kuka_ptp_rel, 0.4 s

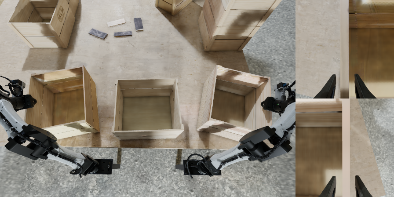R joints -52 113 111 -68 -15 -33, 312 -639 197, 42 -11 -90, -27 -96 -1, 31. L joints 52 112 111 -67 17 36, 318 636 200, 44 10 -89, 22 -97 0, 30. Camera 3 2 952, 41 0 -91, 1 -100 0

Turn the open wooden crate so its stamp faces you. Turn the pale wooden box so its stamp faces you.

R: PTP_REL {A1 -0.02, A2 0.00, A3 0.00, A4 0.05, A5 0.00, A6 0.13}
R: GRIP(3.2)
L: PTP_REL {A1 -0.11, A2 0.07, A3 0.26, A4 -0.05, A5 -0.19, A6 -0.29}
L: GRIP(2.2)
